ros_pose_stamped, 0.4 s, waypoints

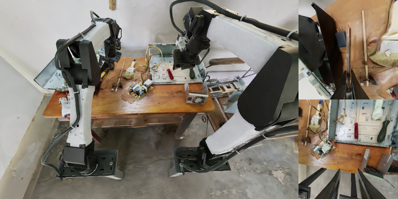R 363 -155 190, 35 13 -93, 13 -99 -9, 36. L 520 200 90, 23 21 -95, -24 -93 -26, 8. Camera -81 5 560, 58 -4 -81, -4 -100 2
right_pose: {position: {x: 0.3627, y: -0.1547, z: 0.1904}, orientation: {x: -0.980, y: -0.056, z: -0.181, w: 0.057}}
right_gripper: {position: 0.0360}
left_pose: {position: {x: 0.5196, y: 0.2003, z: 0.0898}, orientation: {x: -0.978, y: 0.137, z: -0.099, w: 0.121}}
left_gripper: {position: 0.0077}

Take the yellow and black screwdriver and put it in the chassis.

right_pose: {position: {x: 0.3627, y: -0.1547, z: 0.1904}, orientation: {x: -0.980, y: -0.057, z: -0.182, w: 0.056}}
right_gripper: {position: 0.0365}
left_pose: {position: {x: 0.5194, y: 0.2018, z: 0.0832}, orientation: {x: -0.978, y: 0.138, z: -0.090, w: 0.127}}
left_gripper: {position: 0.0000}
